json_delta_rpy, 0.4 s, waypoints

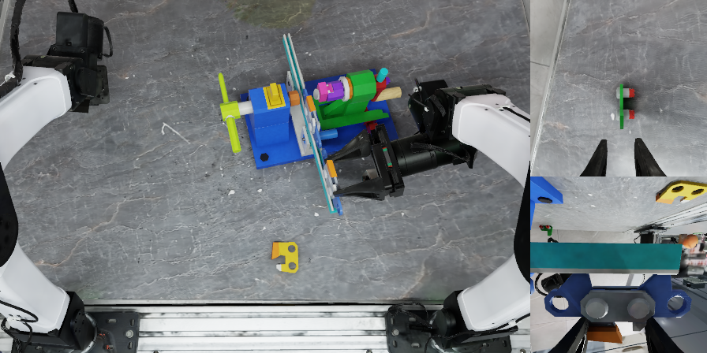R 231 -115 143, -20 95 -25, -98 -21 0, 51. L 425 346 72, 40 44 -80, 23 -90 -37, 26. Camera 3 6 815, 32 -1 -95, -1 -100 1

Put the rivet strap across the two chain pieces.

{"right": {"position": {"x": 1.1, "y": 0.1, "z": -1.4}, "rotation": {"roll": -0.3, "pitch": 0.2, "yaw": 0.5}, "grip": 0.49}, "left": {"position": {"x": 0.0, "y": 0.1, "z": 0.0}}}
